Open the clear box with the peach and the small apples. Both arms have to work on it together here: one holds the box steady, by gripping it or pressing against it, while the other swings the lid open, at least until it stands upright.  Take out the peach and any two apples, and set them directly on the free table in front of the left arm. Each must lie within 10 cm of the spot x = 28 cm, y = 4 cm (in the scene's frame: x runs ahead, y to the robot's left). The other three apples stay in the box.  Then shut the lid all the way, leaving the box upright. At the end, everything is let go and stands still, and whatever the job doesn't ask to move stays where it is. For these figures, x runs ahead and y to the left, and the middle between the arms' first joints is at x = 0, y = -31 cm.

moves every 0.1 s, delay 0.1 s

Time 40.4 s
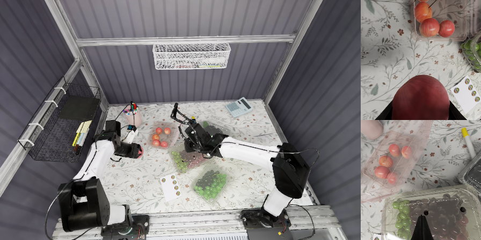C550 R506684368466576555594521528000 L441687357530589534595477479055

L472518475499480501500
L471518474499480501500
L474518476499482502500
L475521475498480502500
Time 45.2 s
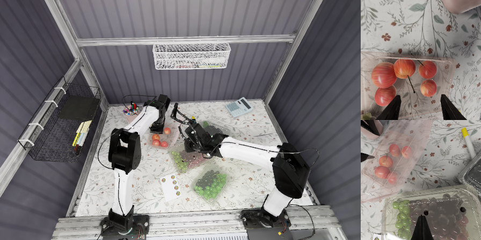C550 R506684368466576555594521528000 L462692397483594529505471596055

L503505504495491503500
L501506500495493503500
L499505497495494503500
L499504498495494503500
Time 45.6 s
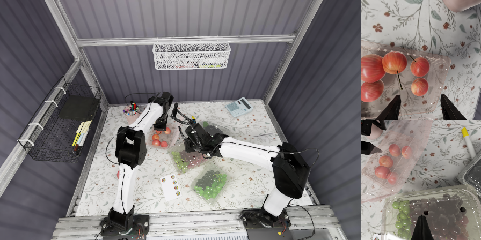C550 R506684368466576555594521528000 L464693401482595527496472596055

L500504500496494503500
L500504500495495503500
L499505497495496504500
L497505495495497504500
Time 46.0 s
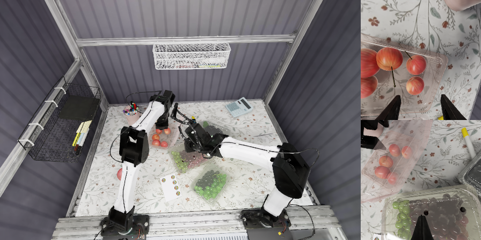C550 R506684368466576555594521528000 L466693403482595526491472596055

L495504492495498504500
L495504492495499504500
L495503493496499504500
L495503494496499504500
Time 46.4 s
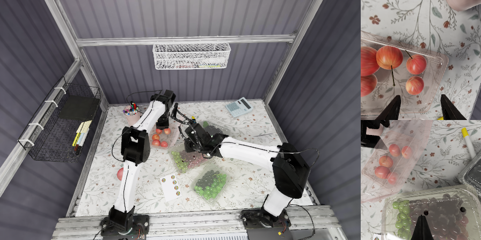C550 R506684368466576555594521528000 L466693403481595525490473596055

L495504494496500504500
L496503495497500503500
L497502495498500502500
L498501497
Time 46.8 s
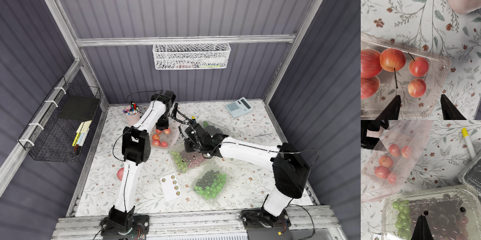C550 R506684368466576555594521528000 L466694402479595522490475596055

L499501498
hold
hold
hold
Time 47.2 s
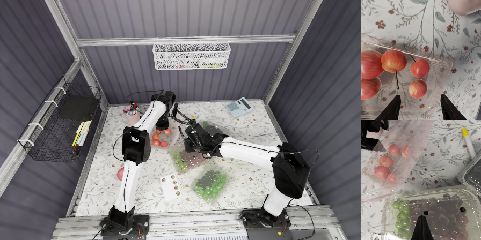C550 R506684368466576555594521528000 L465694402478595521490476597055

hold
L500498501
L501497502
L501496502
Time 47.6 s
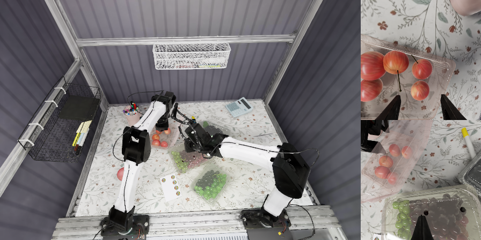C550 R506684368466576555594521528000 L465695401478595520490477597055

L501496502
L497510505
L494524508
L491536510
L490538514
L490532517503500499500
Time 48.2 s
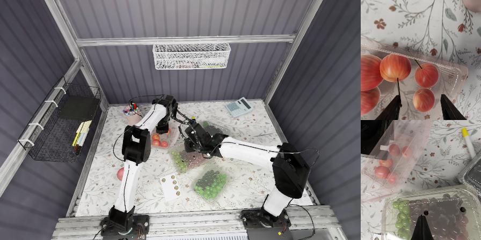C550 R506684368466576555594521528000 L464702401477596519490478597055

L491530516
L493528512
L494526507
L495521504
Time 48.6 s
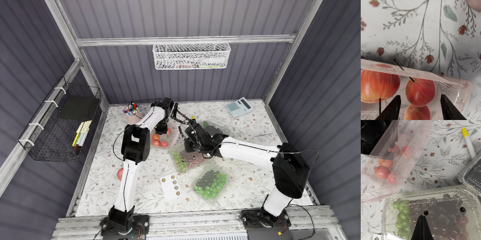C550 R506684368466576555594521528000 L463708405478595523490475596055

L495516503
L495513502498501500495
L494513501498501501495
L494513500497501501494
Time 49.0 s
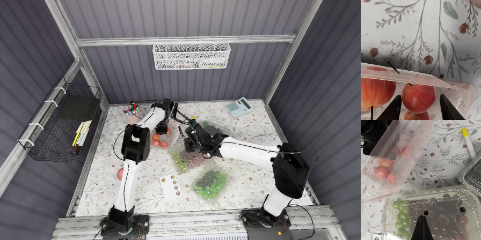C550 R506684368466576555594521528000 L463710406479595524490474596051

L494513499497500501494
L495511499497500500494
L497506499498500500494
L500501500499501500494
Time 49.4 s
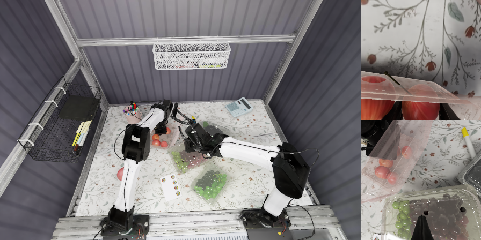C550 R506684368466576555594521528000 L461713406478595522490476596043

L502500500500501499494
L502500500500500499494
L502500500500500499494
L502500500500500499494
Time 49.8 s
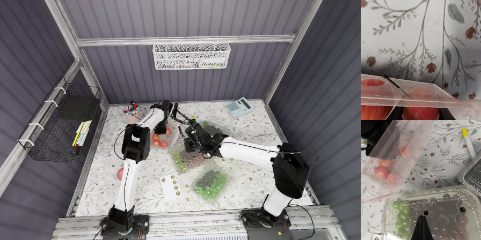C550 R506684368466576555594521528000 L461713406478595522491476597036

L502500500500500499494
L502500500500500499495
L502500500500500499507
L502477500
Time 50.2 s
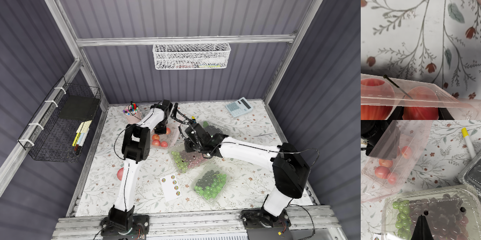C550 R506684368466576555594521528000 L461713406478595522491476597035

L501454499
L496433496
L490423490
L487445484498500502500
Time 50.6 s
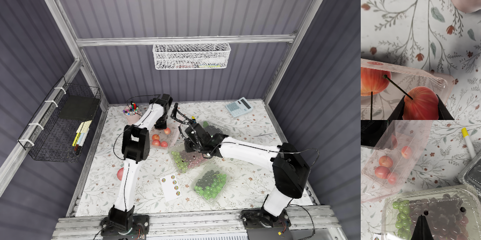C550 R506684368466576555594521528000 L462702408480595524490474596035

L488464484497499503500
L490479487498500503500
L494483493
L495483497
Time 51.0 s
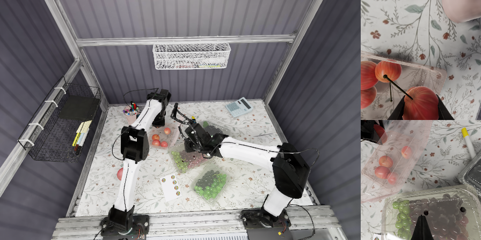C550 R506684368466576555594521528000 L460695404479596520490478597035

L495483498
L496483499
L496485499
L497491500
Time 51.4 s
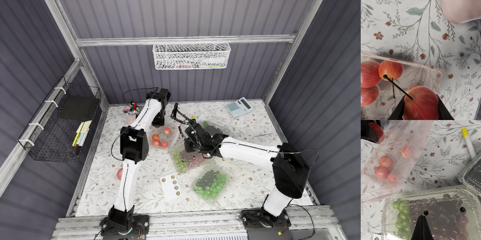C550 R506684368466576555594521528000 L460692404479596521491477597035

L498497501
L498502501
L499503501
L500503501
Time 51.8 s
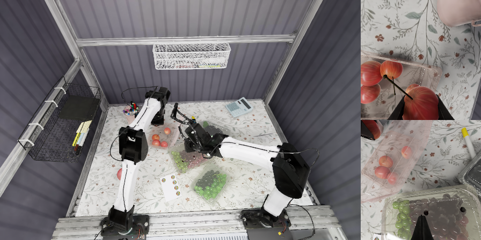C550 R506684368466576555594521528000 L459689404478595522491476597035

L500503501
L500503501
L500503501
L500503501
L500503501
L501503501
L501503501
L501502501
L501502501
L501503501
L501502501
L501502501
L496502492499507500500
L492501483499516500500
L488498474499522499500
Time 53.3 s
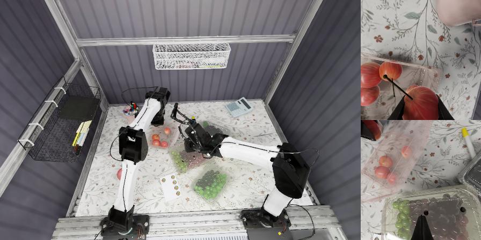C550 R506684368466576555594521528000 L458692402478595520494478597035

L489483478504526497500
L493474485509528495500
L495478485508530495500
L495485482506530496500
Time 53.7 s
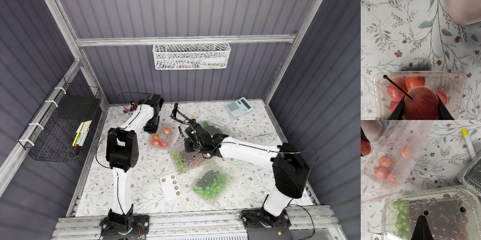C550 R506684368466576555594521528000 L453692392482596521516481597035

L495488481505531496500
L494489480504531496500
L495487480505531496500
L495487479505531497500
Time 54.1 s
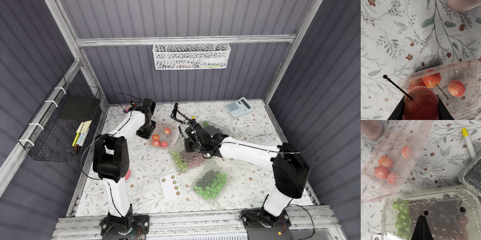C550 R506684368466576555594521528000 L449692385491596525541481589035

L495488477505531497500
L495489476504532497500
L495490476504532497500
L495493476504532497500
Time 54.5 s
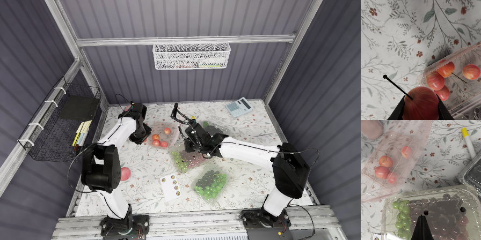C550 R506684368466576555594521528000 L445690377499596526563480575035

L496496476504532497500
L497500477504532497500
L497503478504532497500
L498507479504532497500
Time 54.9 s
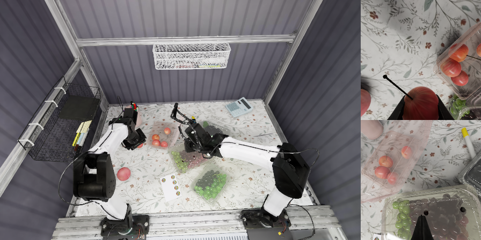C550 R506684368466576555594521528000 L441691370508597524581480555035

L498509480505532496500
L499511481505532496500
L500511482506532496500
L501511485506533496500
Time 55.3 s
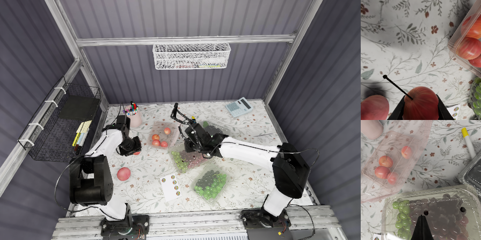C550 R506684368466576555594521528000 L438697362516597519593479532035

L502512486506533496500
L503515490506532496500
L504521492505532496500
L506527495504532496500
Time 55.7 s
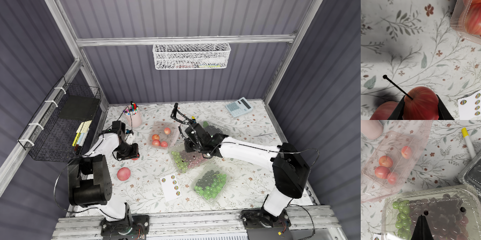C550 R506684368466576555594521528000 L437702358522596515597477504035

L507530497504532496500
L508525499504523496500
L508519500505514496500
L507512501505508496500
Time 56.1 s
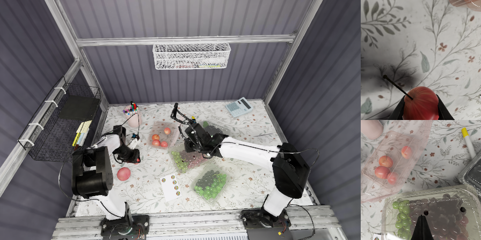C550 R506684368466576555594521528000 L437711357526596509595477479035

L507509501504504496500
L507505502503502496522
L507503500502501496522
L507502499501501495513
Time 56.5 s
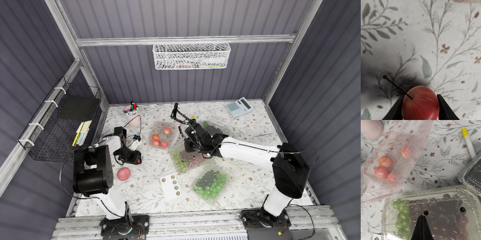C550 R506684368466576555594521528000 L437713358526596510594478474049

L507501498501501495500
L507501497501501495500
L507500498501501496500
L502484498501501496500
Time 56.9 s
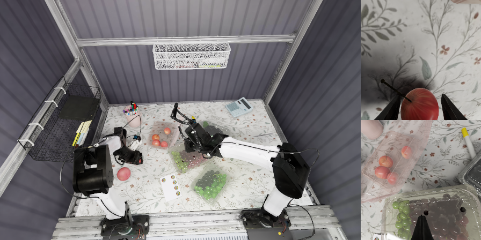C550 R506684368466576555594521528000 L438714358527596510594477474056

L496467500
L496447503502494496500
L499431508504488495500
L512439514503485494500
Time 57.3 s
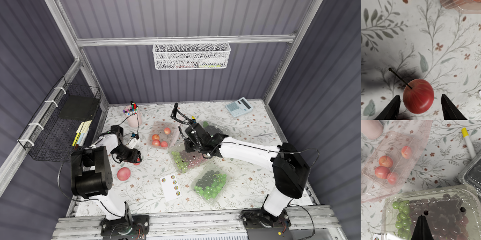C550 R506684368466576555594521528000 L436706359530595512593474475056

L522454517500483493500
L525471517498484493500
L529479521498484493500
L529482527499483493500
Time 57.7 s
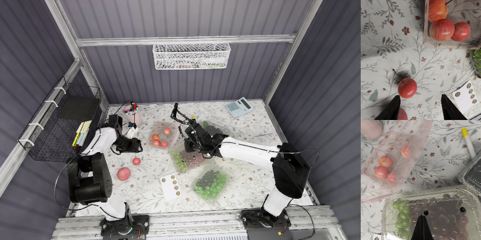C550 R506684368466576555594521528000 L441692365532593520594470486056

L530484532500483494500
L531488536500483494500
L531490540502482494500
L528493541502482494500
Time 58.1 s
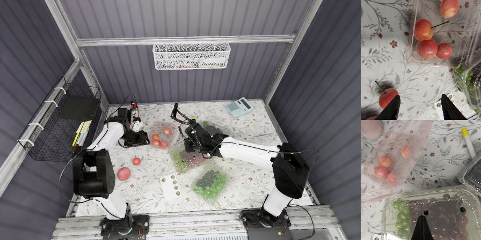C550 R506684368466576555594521528000 L450689373534591522594465499056

L527496542503482494500
L527498544504482495500
L526499543504483496500
L519497535504486497500
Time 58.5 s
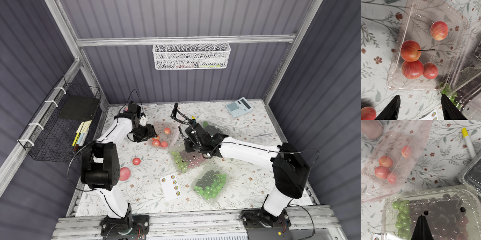C550 R506684368466576555594521528000 L458691383536589527591460513056

L514496532505487498500
L511495529505488498500
L512495528505490499500
L512496526504491499500
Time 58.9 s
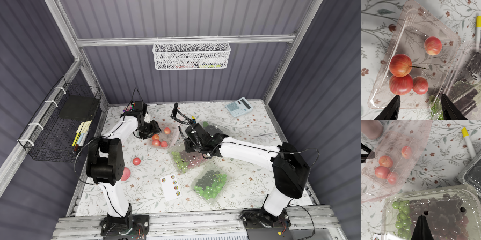C550 R506684368466576555594521528000 L462692390536588531588457522056

L511495523504493499500
L508495520504493499500
L507495519504494500500
L507495518504495500500
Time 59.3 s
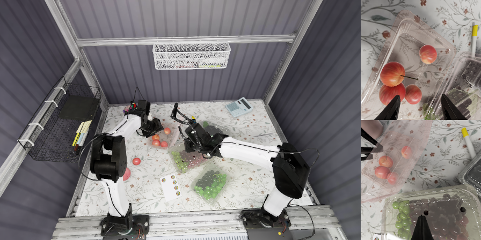C550 R506684368466576555594521528000 L465693394535587533586455526056

L508495518504495500500
L508495517504495500500
L506494514504496501500
L504493513504497501500
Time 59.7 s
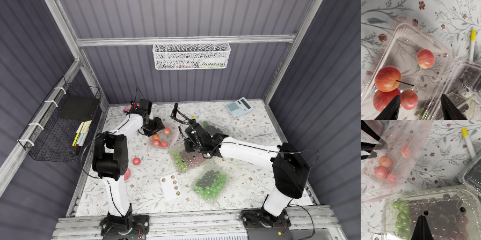C550 R506684368466576555594521528000 L466694396535587535584455529056

L503493511504497501500
L502494511504498501500
L502494510504498501500
L502494509504498501500
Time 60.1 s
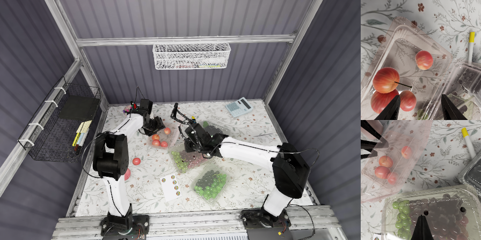C550 R506684368466576555594521528000 L467694397535587535584454529056

L502495508503499501500
L502496506
L501498503
hold
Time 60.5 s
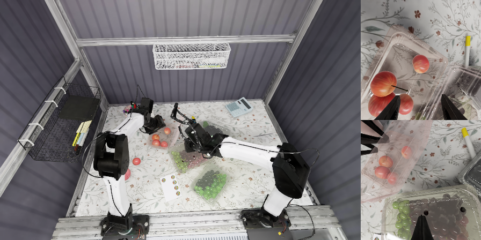C550 R506684368466576555594521528000 L467692399534586538584454529056

hold
hold
hold
hold
L500501499
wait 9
L505514505
L510526511
L511528513
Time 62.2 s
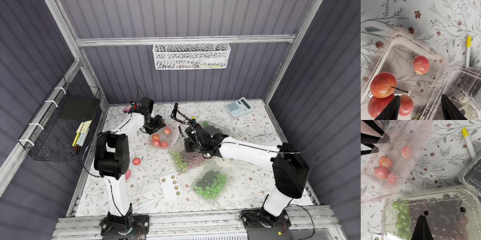C550 R506684368466576555594521528000 L468694400534586538584455529056

L513530516
L514527520504499499500
L513520520505499499500
L511517519504499499500
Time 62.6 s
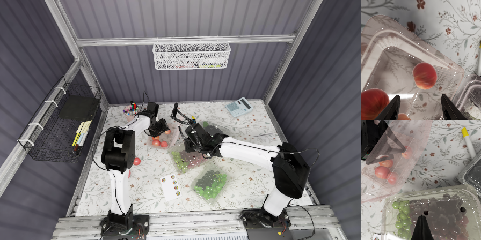C550 R506684368466576555594521528000 L472706402533588535585456530056

L510512518504499499500
L508506518505499499500
L507504516505499499500
L505501512504499499500
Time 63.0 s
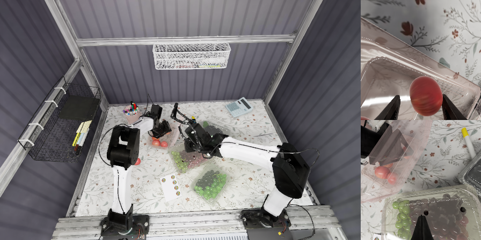C550 R506684368466576555594521528000 L474712406533588535585456530056

L503501509503499499500
L501501506502500499495
L501501505502500499495
L501500504502500499494
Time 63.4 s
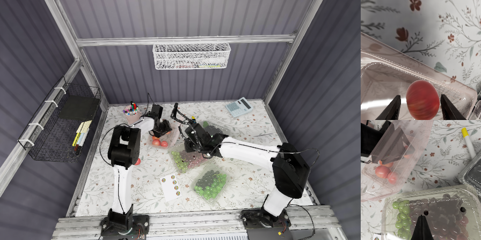C550 R506684368466576555594521528000 L475712407533587537584455529053

L500500504501499500494
L500500503501500500494
L500499502501500500494
L500499502501500500494
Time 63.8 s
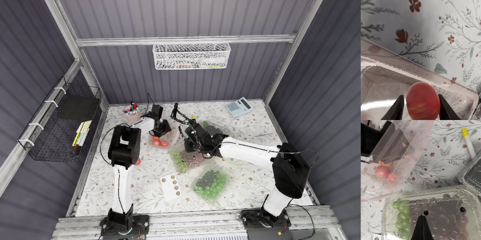C550 R506684368466576555594521528000 L475713408534586538584455529045

L500499501501500500494
L500499501500500500494
L500499500500500500494
L500499500500500500494
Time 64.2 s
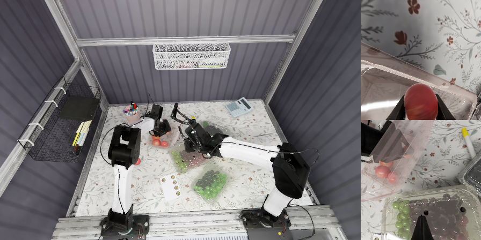C550 R506684368466576555594521528000 L475712408534586538584454529037

L500499500500500500494
L500499500500500500494
L500499500500500500495
L500499500500500500495
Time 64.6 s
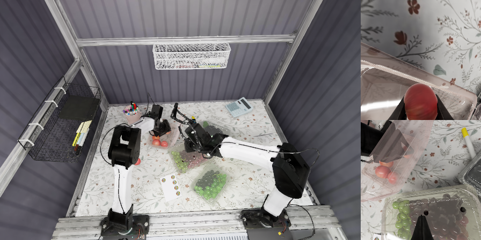C550 R506684368466576555594521528000 L475712408534586538584454529034

L500477500500500500507
L500455500
L496433496
L491419489
L491435486
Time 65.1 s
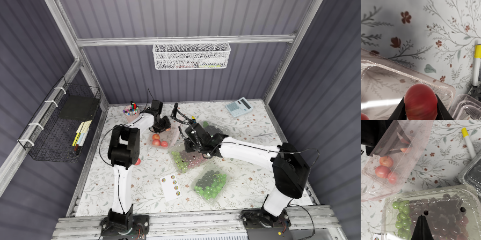C550 R506684368466576555594521528000 L476703409533586538584455529034

L493458487
L493484489
L493497490497500501500
L494496494
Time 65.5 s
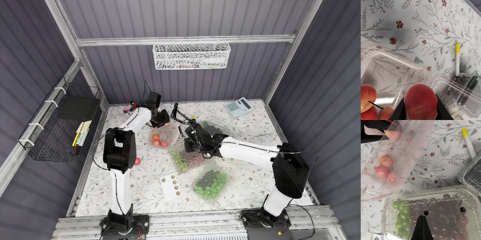C550 R506684368466576555594521528000 L475691408534586539584454529034

L495495495
L496494497
L498494498
L499494498
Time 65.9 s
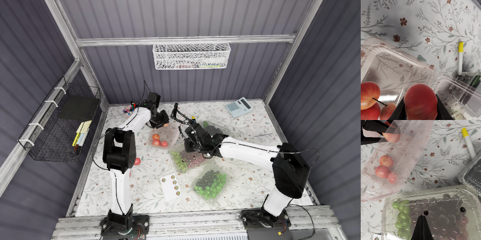C550 R506684368466576555594521528000 L474691407533587537584455530034

L500495499
L500498499
hold
hold
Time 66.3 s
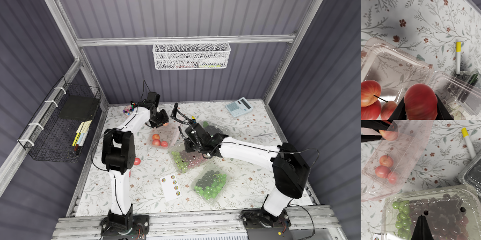C550 R506684368466576555594521528000 L474689406533586538584455529034

hold
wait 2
L488499492499498500500
L475499484498495501500
L467498478497493502500
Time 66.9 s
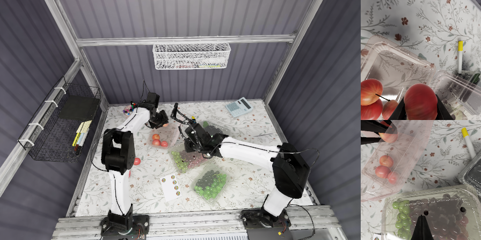C550 R506684368466576555594521528000 L472690404533587537584455530034

L464495478497492502500
L465496478497492502500
L465499476496492503500
L464502474495492503500
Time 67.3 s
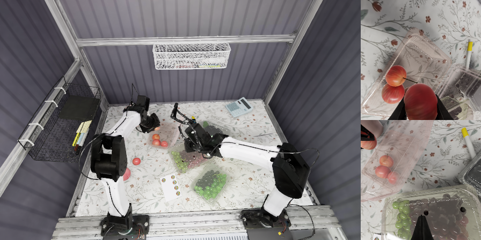C550 R506684368466576555594521528000 L461688397529588537582457538034

L463502474495492504500
L464502474495492504500
L463503474495492504500
L463504473494492504500
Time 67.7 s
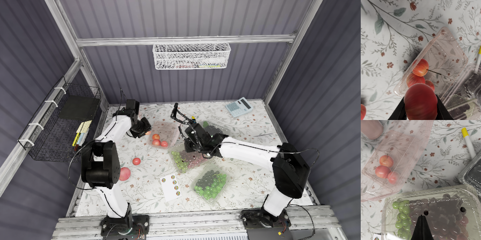C550 R506684368466576555594521528000 L449688388524590537578460547034

L464506473494493504500
L466512474493492504500
L467519473493491504500
L469522475492491504500
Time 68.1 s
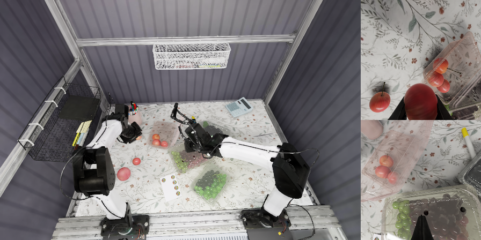C550 R506684368466576555594521528000 L437689380518592534574464556034

L469525477493490504500
L470525481494490505500
L472525482495490505500
L475529486496493504500
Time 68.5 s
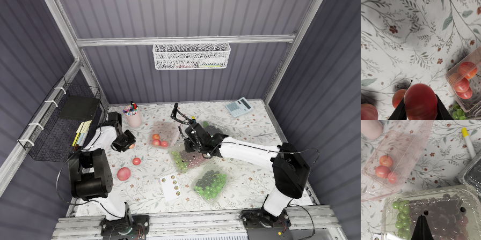C550 R506684368466576555594521528000 L428697371513595528569471567034

L478534489498495503500
L480538492499497503500
L486533497
L492528502
